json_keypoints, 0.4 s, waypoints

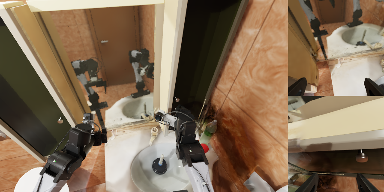R 338 -239 369, 95 -15 -28, 25 -19 95, 62. L 280 176 317, 84 1 -54, 0 -100 -1, 92. Camera -69 -60 895, 71 -1 -71, -3 -100 -1
{"right": {"points": [223.9, -221.9, 403.4, 327.3, -231.5, 330.6, 348.1, -247.1, 408.0]}, "left": {"points": [178.9, 174.8, 382.0, 279.7, 119.9, 315.9, 279.4, 231.9, 317.5]}}

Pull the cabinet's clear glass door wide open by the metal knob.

{"right": {"points": [229.2, -237.8, 415.3, 344.7, -239.9, 363.5, 352.6, -238.0, 443.6]}}
